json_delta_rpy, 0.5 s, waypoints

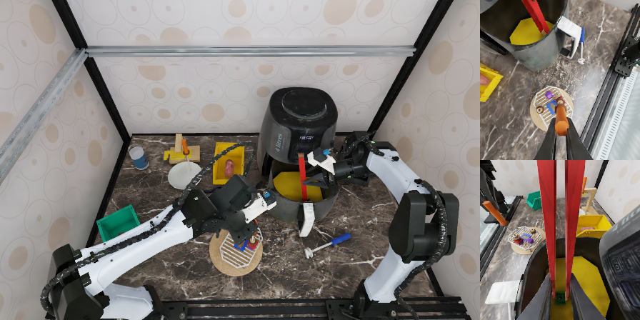R 350 -164 204, 8 86 -50, 100 -9 1, 24. L 189 16 216, 24 -49 -84, -89 -45 1, 14. Camera -121 58 884, 63 -2 -78, -2 -100 1

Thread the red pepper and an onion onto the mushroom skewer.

{"right": {"position": {"x": -1.3, "y": -8.8, "z": 33.3}, "rotation": {"roll": 5.5, "pitch": -2.3, "yaw": -5.1}, "grip": 0.18}, "left": {"position": {"x": 1.3, "y": 1.1, "z": -24.6}, "rotation": {"roll": -0.1, "pitch": -0.5, "yaw": 0.5}, "grip": 0.00}}
